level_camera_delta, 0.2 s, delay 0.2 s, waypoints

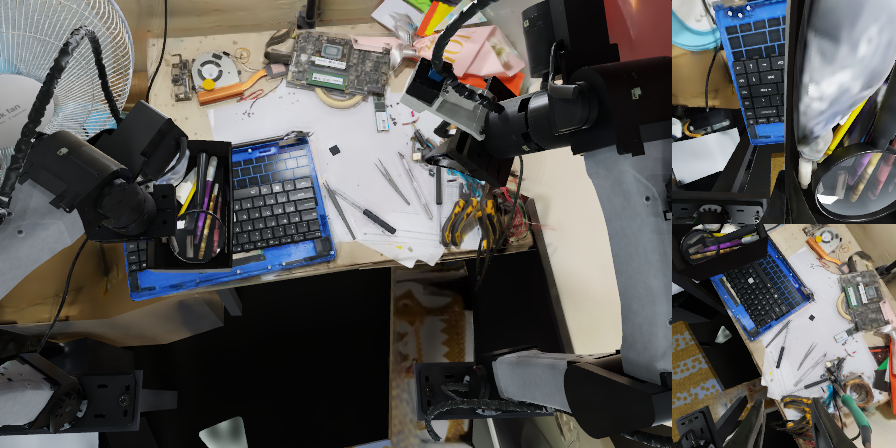R 170 571 281, -48 85 21, 35 -3 93, 35. L -190 725 225, -1 99 14, 100 0 9, 2. Camera 875, 8 95 30, 100 -9 0

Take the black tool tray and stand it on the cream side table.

R467516489498471504496 L535493517501533493498
